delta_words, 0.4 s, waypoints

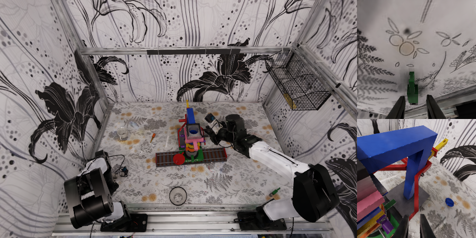R 137 689 504, -59 50 64, 65 -18 74, 17. L -354 876 255, -16 97 -20, 76 0 -64, 29. Camera 897, -1 77 64, 100 1 0

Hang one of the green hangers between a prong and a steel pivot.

R right 1 tipaway 0 close 1 L left 2 down 4 away 3 cw 1 open 1
